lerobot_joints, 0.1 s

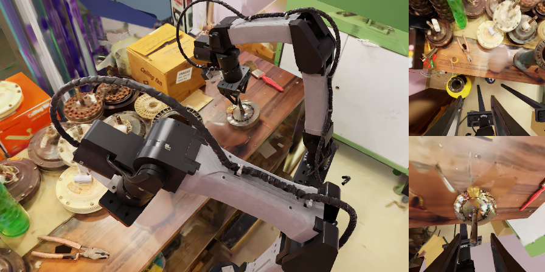R joints -5 106 84 -79 12 -1, 292 -290 115, -20 -19 -96, -2 -98 20, 49. L joints 13 77 97 -83 8 13, 276 271 310, 46 -3 -89, -3 -100 2, 47. Camera -11 487 879, 31 -57 -76, -87 -48 0
{"right_j1.pos": -4.9, "right_j2.pos": 105.8, "right_j3.pos": 84.0, "right_j4.pos": -79.3, "right_j5.pos": 11.9, "right_j6.pos": -1.2, "right_grip.pos": 52, "left_j1.pos": 12.8, "left_j2.pos": 77.2, "left_j3.pos": 96.5, "left_j4.pos": -83.3, "left_j5.pos": 7.6, "left_j6.pos": 12.8, "left_grip.pos": 50}

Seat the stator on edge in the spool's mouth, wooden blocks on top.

{"right_j1.pos": -5.3, "right_j2.pos": 108.5, "right_j3.pos": 81.8, "right_j4.pos": -77.1, "right_j5.pos": 13.2, "right_j6.pos": -3.0, "right_grip.pos": 52, "left_j1.pos": 12.8, "left_j2.pos": 77.2, "left_j3.pos": 96.5, "left_j4.pos": -83.3, "left_j5.pos": 7.6, "left_j6.pos": 12.8, "left_grip.pos": 50}
